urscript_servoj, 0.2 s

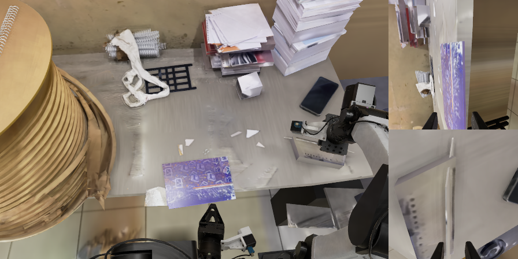R joints -23 92 62 -41 0 -93, 323 -365 91, 30 -13 -95, 89 -33 33, 23. L joints -90 107 20 30 -69 32, 157 -16 25, 93 -20 -30, -30 2 -95, 36. Camera -8 40 803, 49 -3 -87, -9 -100 -1
servoj([-0.4007, 1.5973, 1.0752, -0.7167, -0.0006, -1.6166]) # right
rq_move(193) # right
servoj([-1.5706, 1.8676, 0.3553, 0.5166, -1.2056, 0.5578]) # left
rq_move(158) # left

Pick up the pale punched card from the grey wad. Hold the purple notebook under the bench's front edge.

servoj([-0.4030, 1.6031, 1.0824, -0.7352, -0.0029, -1.6201]) # right
rq_move(195) # right
servoj([-1.5912, 2.0289, 0.3985, 0.7351, -1.3358, 0.6072]) # left
rq_move(159) # left
